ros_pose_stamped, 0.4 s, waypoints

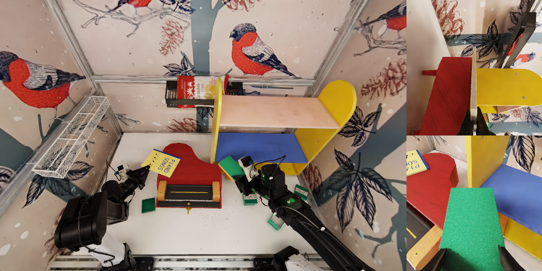R 305 -144 228, 69 50 -52, 58 -81 0, 54. L 370 275 163, 84 -54 -1, 1 1 100, 4. Camera -50 21 875, 67 -1 -75, 0 -100 2
right_pose: {position: {x: 0.3054, y: -0.1436, z: 0.2278}, orientation: {x: -0.830, y: -0.267, z: -0.467, w: 0.150}}
right_gripper: {position: 0.0545}
left_pose: {position: {x: 0.3701, y: 0.2749, z: 0.1635}, orientation: {x: 0.621, y: 0.342, z: 0.334, w: 0.621}}
left_gripper: {position: 0.0043}

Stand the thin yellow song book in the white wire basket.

right_pose: {position: {x: 0.2753, y: -0.0336, z: 0.2278}, orientation: {x: -0.860, y: -0.144, z: -0.484, w: 0.079}}
right_gripper: {position: 0.0136}
left_pose: {position: {x: 0.3701, y: 0.2749, z: 0.2135}, orientation: {x: 0.622, y: 0.348, z: 0.328, w: 0.620}}
left_gripper: {position: 0.0000}
